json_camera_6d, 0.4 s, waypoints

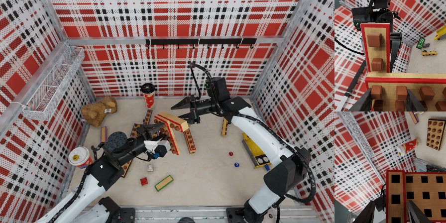R 33 8 684, -96 22 20, 28 86 42, 47. L -15 70 645, 79 -46 41, 29 87 41, 45. Camera 899, -1 -64 -77
{"right": {"position": [0.033, 0.008, 0.684], "rotation": [0.082, -0.453, 0.888, 0.283, 0.865, 0.415], "gripper": 0.047}, "left": {"position": [-0.015, 0.070, 0.645], "rotation": [0.541, 0.203, -0.816, 0.291, 0.865, 0.408], "gripper": 0.045}}

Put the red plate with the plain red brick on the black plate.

{"right": {"position": [0.038, 0.012, 0.680], "rotation": [0.095, -0.461, 0.882, 0.298, 0.859, 0.417], "gripper": 0.047}, "left": {"position": [-0.015, 0.070, 0.645], "rotation": [0.541, 0.204, -0.816, 0.292, 0.864, 0.410], "gripper": 0.031}}
